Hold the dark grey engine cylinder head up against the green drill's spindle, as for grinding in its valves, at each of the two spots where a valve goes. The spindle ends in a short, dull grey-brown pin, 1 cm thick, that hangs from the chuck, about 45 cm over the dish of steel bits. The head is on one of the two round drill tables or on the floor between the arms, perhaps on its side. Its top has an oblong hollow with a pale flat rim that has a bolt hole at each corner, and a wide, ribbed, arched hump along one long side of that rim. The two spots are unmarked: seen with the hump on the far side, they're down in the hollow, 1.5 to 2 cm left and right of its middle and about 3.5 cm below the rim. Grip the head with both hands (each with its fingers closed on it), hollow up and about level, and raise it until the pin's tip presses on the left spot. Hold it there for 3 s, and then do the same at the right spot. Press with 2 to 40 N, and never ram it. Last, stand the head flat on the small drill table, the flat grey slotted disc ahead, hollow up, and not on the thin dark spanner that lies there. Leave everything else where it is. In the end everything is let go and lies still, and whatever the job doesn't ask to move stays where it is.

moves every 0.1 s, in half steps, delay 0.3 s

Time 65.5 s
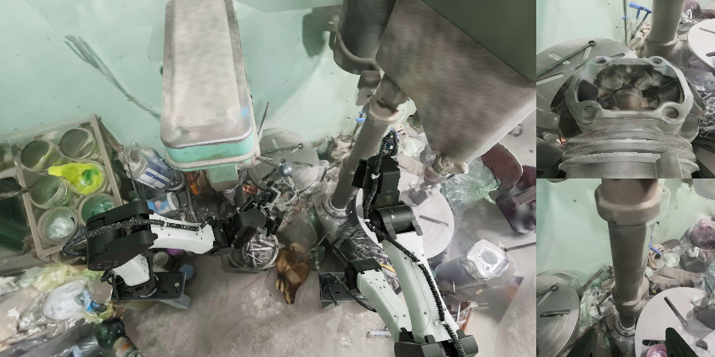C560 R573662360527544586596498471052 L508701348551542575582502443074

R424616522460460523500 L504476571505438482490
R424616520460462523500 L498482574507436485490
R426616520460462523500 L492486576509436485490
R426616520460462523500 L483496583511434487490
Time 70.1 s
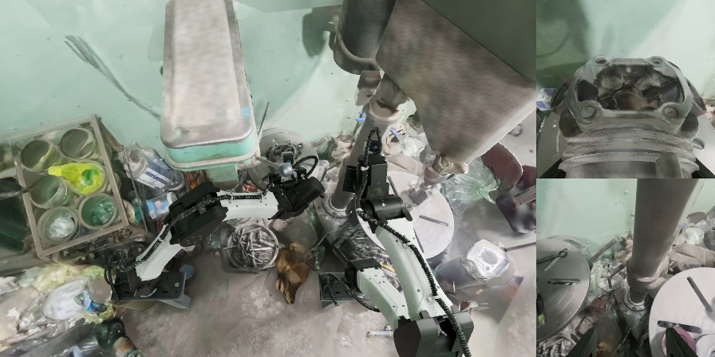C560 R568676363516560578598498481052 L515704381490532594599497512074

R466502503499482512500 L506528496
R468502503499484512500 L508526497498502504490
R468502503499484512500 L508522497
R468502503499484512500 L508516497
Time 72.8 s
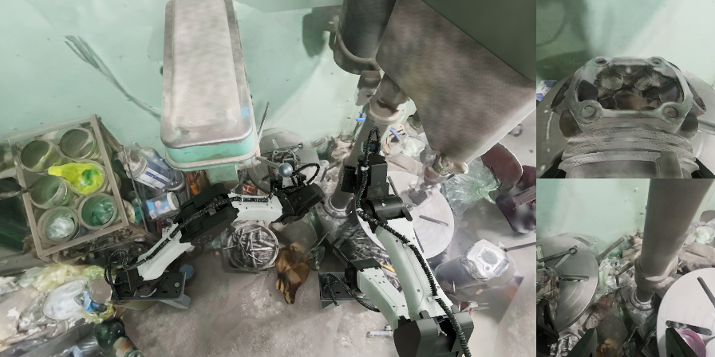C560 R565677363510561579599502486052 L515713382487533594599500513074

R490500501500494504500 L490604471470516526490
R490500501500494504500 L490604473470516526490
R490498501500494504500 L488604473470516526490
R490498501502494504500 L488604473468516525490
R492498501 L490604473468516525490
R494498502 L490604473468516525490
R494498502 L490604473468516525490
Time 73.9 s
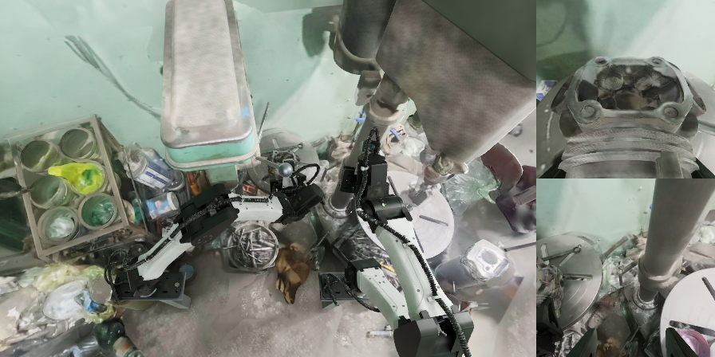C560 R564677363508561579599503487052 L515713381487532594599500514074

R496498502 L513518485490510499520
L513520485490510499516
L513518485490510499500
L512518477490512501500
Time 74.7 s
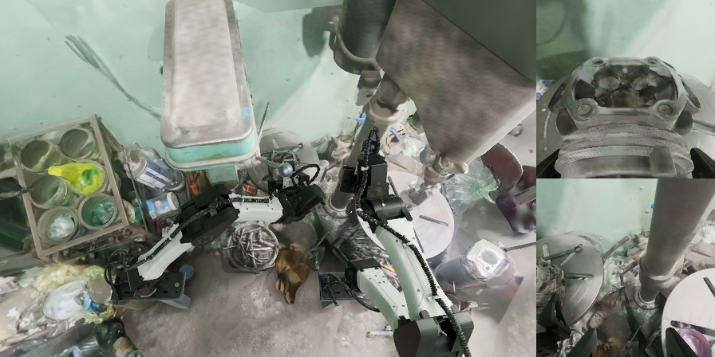C560 R564677363507561579599504488052 L517713381488532594599498513093

R500496502 L508456428492520499500
R502494502 L509438437494518498500
R502494502 L505436444494516498500
R502494502 L496452455494512502500
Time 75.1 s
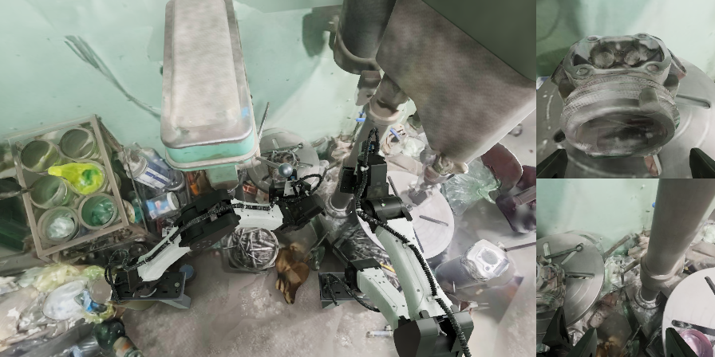C560 R563678363507562578599504489052 L518715374492533594600501508093

R502494502 L489470463494510505500
R502494502 L486488473491508509500
R502494502 L484500479489508511500
R502494502 L485502483489508509500
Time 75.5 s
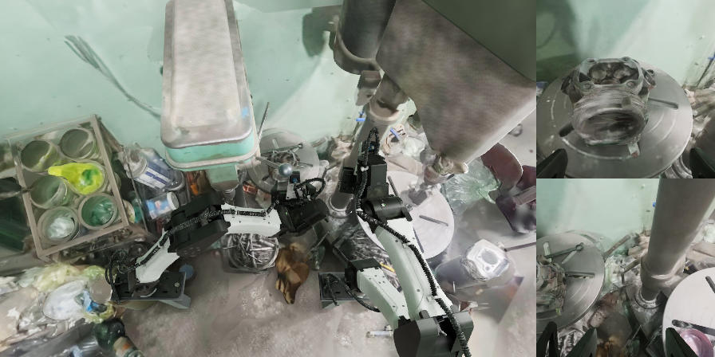C560 R563678363506562578599504489052 L521705367498531595600496503093

R502494502 L485500483489508509500
R502494504 L487500483489508507500
R502496504 L487500483489508507500
R502496502 L487500483489508507500
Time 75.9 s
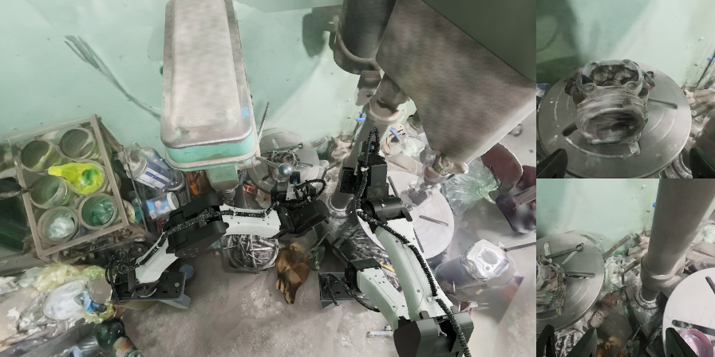C560 R563678363506561579599504489052 L520704366498530595600497503093

L487500483489508507500
L487500483489508507500
L487500483489508507500
L493498485490508505500
L501502488492508503500
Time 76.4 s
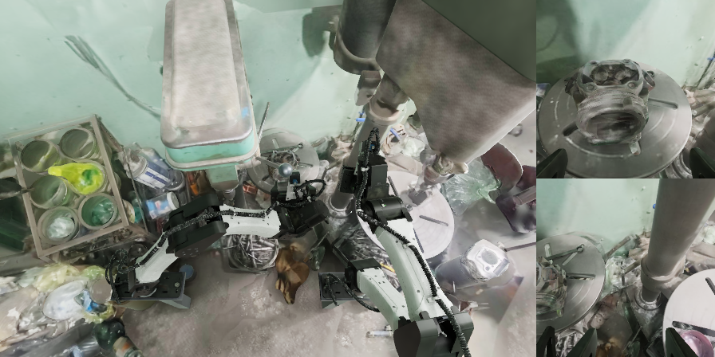C560 R563677363506561579599504489052 L520704366498530595600497503093

L505510492494506502500
L504516494494506504500
L504516494494506504500
L504514494494504502500
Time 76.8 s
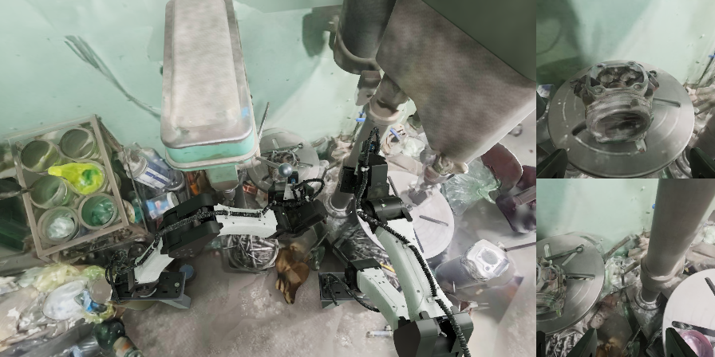C560 R564677363507561579599504488052 L518702365499532595600499502093

L504514494494504502500
L504514494494504502500
L504512496494504502500
L506512496496504500500
L506510496496504500500
L506510496496504500500
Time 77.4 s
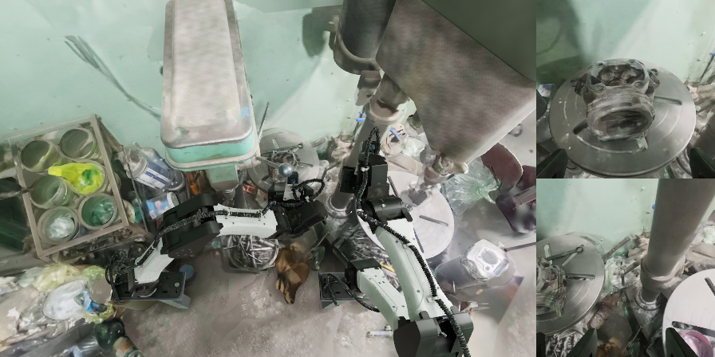C560 R564677363507561579599504488052 L518702365498532595600500502093

L506510496496504500500
L506510496496504500500
L506510496496504500500
L506510496496504500500
L504508496
L502508498
L500506500
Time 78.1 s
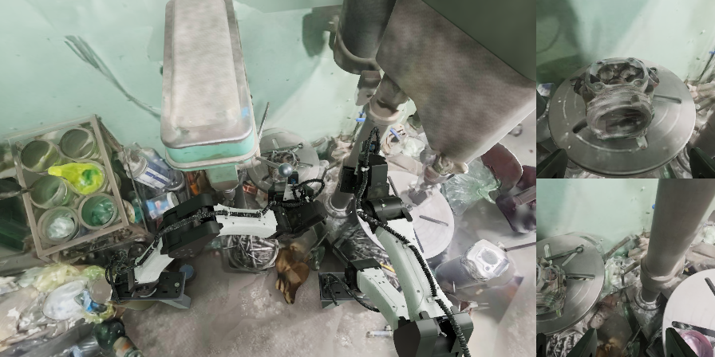C560 R564677363507561579599504489052 L518703365499533594600500501093

L500506500
L500504500
hold
hold
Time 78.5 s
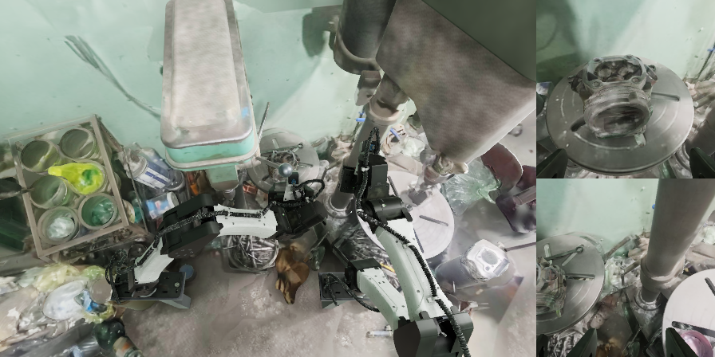C560 R564677363507561579599504489052 L518703364500534594600500500093

hold
hold
hold
hold
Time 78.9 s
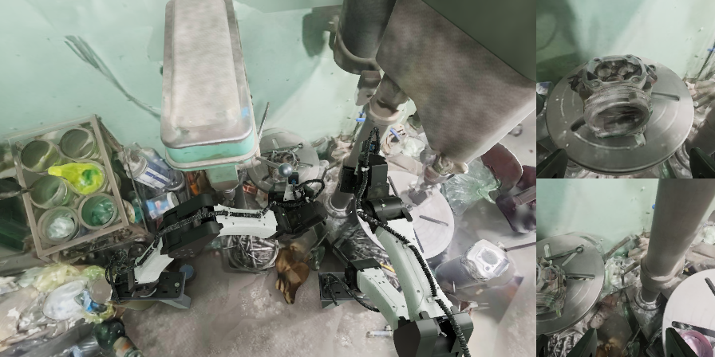C560 R564677363507561579599504489052 L518703364500534594600500500093

hold
hold
hold
hold
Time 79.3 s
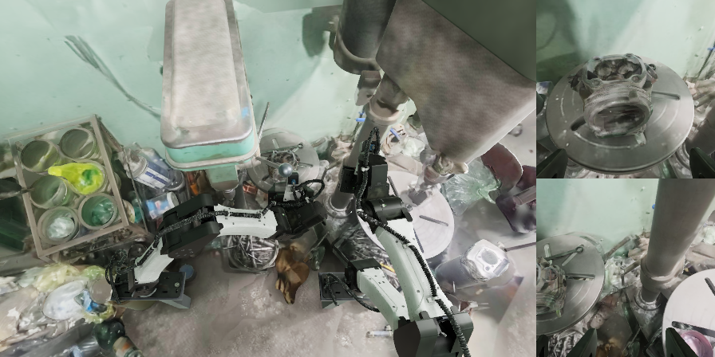C560 R564677363507561579599504489052 L518703364500534594600500500093

hold
hold
hold
hold
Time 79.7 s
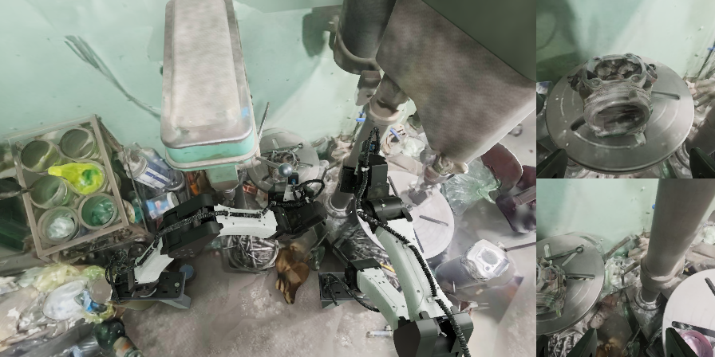C560 R564677363507561579599504489052 L518704364500534594600500500093

hold
hold
hold
hold
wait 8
done
